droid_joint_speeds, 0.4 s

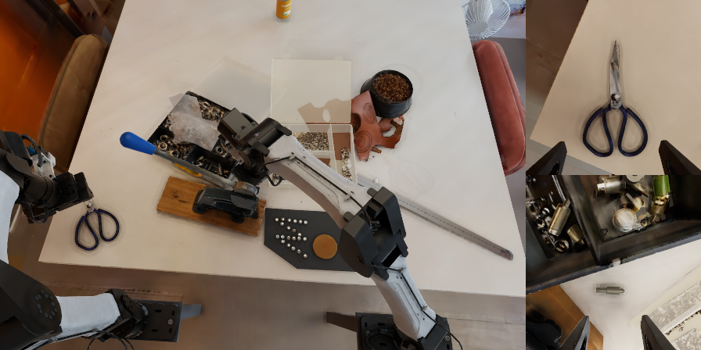R joints 47 139 126 -69 1 -1, 351 56 50, 11 9 -99, 73 -68 2, 47. L joints 34 89 64 -58 0 4, 244 476 92, 11 8 -99, 49 -87 -1, 85. Camera 58 25 779, 38 1 -93, 5 -100 1

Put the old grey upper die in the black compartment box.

[0.02, 0.06, -0.06, 0.12, 0.01, 0.01, 0.50, 0.00, 0.00, 0.00, 0.00, 0.00, 0.00, 0.10]
